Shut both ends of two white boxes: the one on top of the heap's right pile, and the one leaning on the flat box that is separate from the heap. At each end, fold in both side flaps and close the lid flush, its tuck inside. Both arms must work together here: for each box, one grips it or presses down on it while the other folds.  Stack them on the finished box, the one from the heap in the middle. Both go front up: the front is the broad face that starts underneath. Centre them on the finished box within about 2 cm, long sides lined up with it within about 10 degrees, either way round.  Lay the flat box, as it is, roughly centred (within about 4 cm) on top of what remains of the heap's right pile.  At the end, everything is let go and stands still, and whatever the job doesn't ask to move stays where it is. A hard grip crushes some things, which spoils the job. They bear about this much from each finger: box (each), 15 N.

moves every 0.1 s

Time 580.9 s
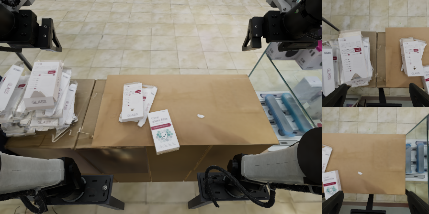C554 R565561342496588547600502504094 L424561337499587549600499504094

L491511505501498502500
L482522511503496504500
L474530515504495506500
L476516513507495507500
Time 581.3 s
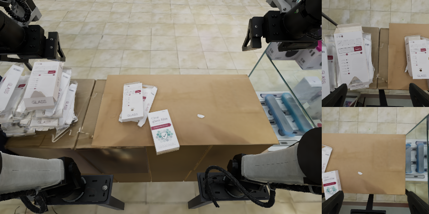C554 R565561342496588547600502504094 L420572339497590544600499507094

L474510513511496509500
L473510512512495510500
L470517509511495511500
L474512510509496510500
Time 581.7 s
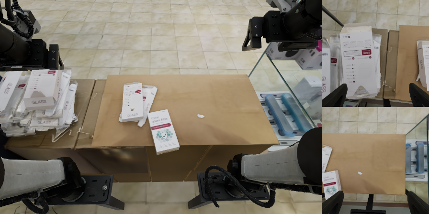C554 R565561342496588547600502504094 L414581341491588547599504512094

L476508509509496510500
L478503507510496509500
L480504504509496508500
L482501502508497508500
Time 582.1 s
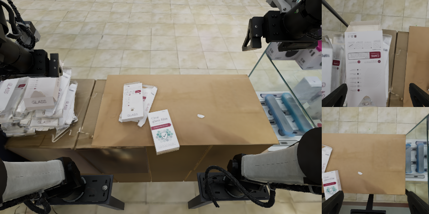C554 R565561342496588547600502504094 L410586342485586550598508515094

L484498503507498508500
L486497503507498507500
L487496502506498506500
L488496501506498506500
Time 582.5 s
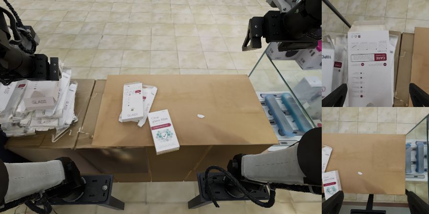C554 R565561342496588547600502504094 L407590342482584551598510517094

L489496500506498506500
L489497500505498506500
L490494500505498505500
L491491500505498505500
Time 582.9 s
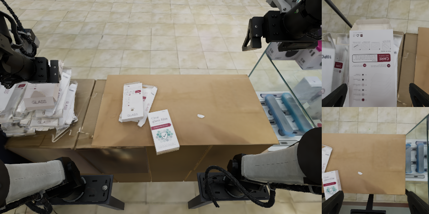C554 R565561342496588547600502504094 L405592342480583552598512519094

L493490500504499505500
L494491499504499504500
L494491499503499504500
L495491499503499504500
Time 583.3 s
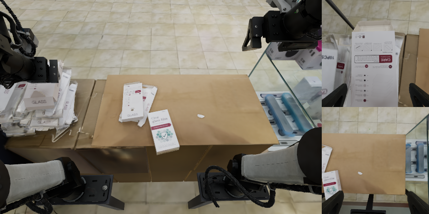C554 R565561342496588547600502504094 L405591343479582553597513519094

L495492499503499503500
L497495499502500502500
L498498500
hold
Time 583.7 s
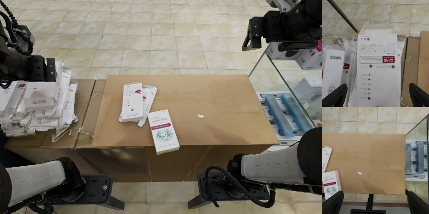C554 R565561342496588547600502504094 L404589342476580555597515520094

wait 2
L499503500
L498504500499499499500
L498508501497499499500
L498511502496499498500
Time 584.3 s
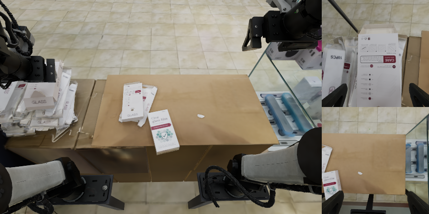C554 R565561342496588547600502504094 L403589342476580555597515520094

L498515502495499497500
L498519503494499496500
L498520503494499496500
L498520503493499496500
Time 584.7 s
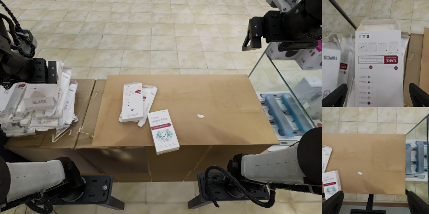C554 R565561342496588547600502504094 L403593343477583551597514520094

L498520502493499496500
L498520502493499496500
L498517501494499497500
L498516501495499497500
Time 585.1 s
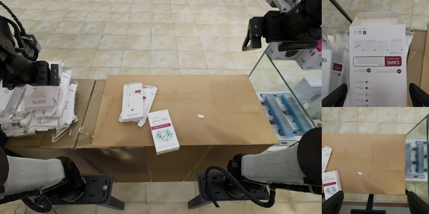C554 R565561342496588547600502504094 L402597343479585547597513519094

L498513501496499497500
L499512500496499497500
L500511500496499497500
L501510500497500498500
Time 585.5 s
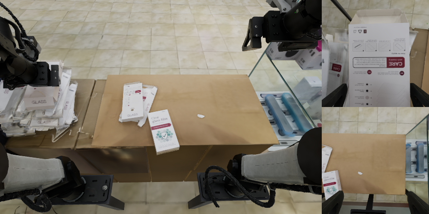C554 R565561342496588547600502504094 L402598343479586546597513520094

L501509500497500498500
L501509500497499498500
L501508500497499498500
L501508500497499498495
L501507500497500498495
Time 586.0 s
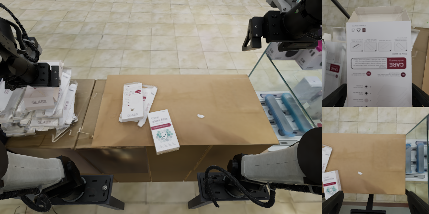C554 R565561342496588547600502504094 L402600343480587545597513519091

L501504500498500498495
L501502499499500499495
L501499499500500499495
L501499499500500499495
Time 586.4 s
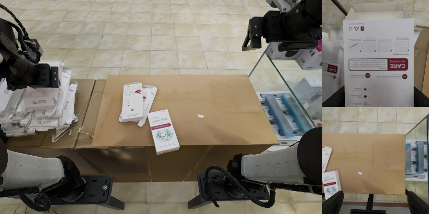C554 R565561342496588547600502504094 L402601344480588544597512519084

L501499499500500499495
L501499499500500499495
L501499499500500499495
L501499499500500500495
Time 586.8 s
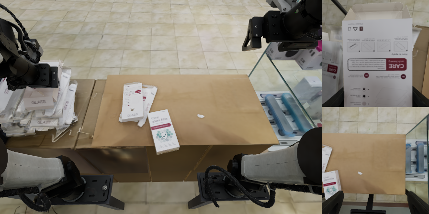C554 R565561342496588547600502504094 L402601344480588544597512519081

L501493499502500501495
L502487498504500502508
L504473497508500504500
L506460495513501506500
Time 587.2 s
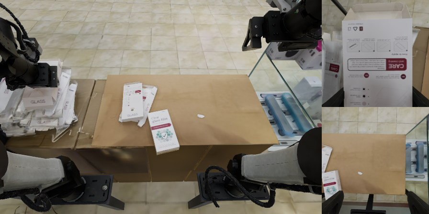C554 R565561342496588547600502504094 L402598343479586546597513520081

L508455508516498503500
L511459522516496499500
L510467530514495497500
R497500513504502504495 L513474540515495494500
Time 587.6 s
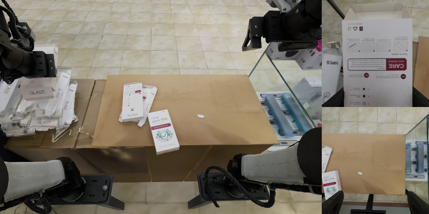C554 R565561342496588547600502504094 L404589346477580555597511524081

R494499527508505509495 L514481545518493492500
R492499532509505511495 L512484544518493493500
R489497540512506514495 L515482547520493492500
R486496545514506516495 L517482549522492490500
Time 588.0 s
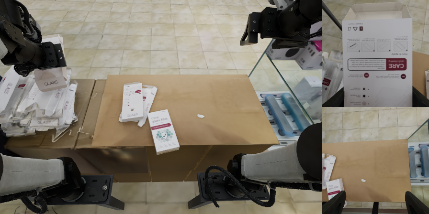C554 R565562349493585552600510498087 L410588357481575563595498531081

R486495540513505515495 L516485544520494491500
R484493543514504517495 L519486544521494489500
R483490546515504519495 L523488543521493488500
R484491539513503516495 L521492537518495489500
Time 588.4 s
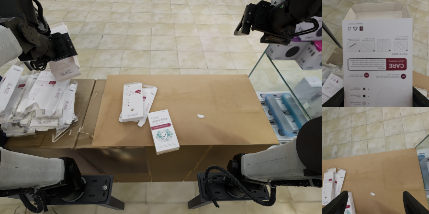C554 R562562359485578561597523494080 L416586367485567572592484534081

R482490541513502518495 L525494536518495487500
R480488543514502520495 L527493537519495485500
R483489536513501517495 L523492531517496488500
R481489537513500519495 L528492532518497486500
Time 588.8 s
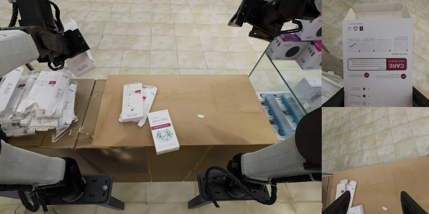C554 R559561368478570568593537493074 L423587374490562578588470536081

R479486539514500521495 L531490532519496484500
R481486533512499517495 L525490527516497487500
R479487533512498519495 L531490525517498485500
R477485534513497521495 L533489525518497483500
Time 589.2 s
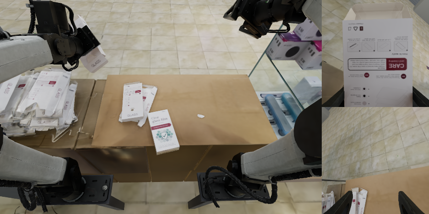C554 R555560376469560574586551494068 L432588380496554584582455534081

R473485535514496525495 L540490524519498479500
R470484536513494527495 L545491524519499477500
R469482532513492527495 L544488520519499476500
R468479528513491527495 L543485518519499475500
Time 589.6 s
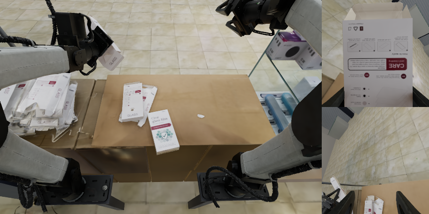C554 R548560386454544578570571501060 L446590385506544590569433528081

R466480522512489527495 L543483514518499474500
R465482518512487527495 L543482511518500473500
R464484512510485526495 L542482506517501473500
R463486508509484525495 L542482503516501472500
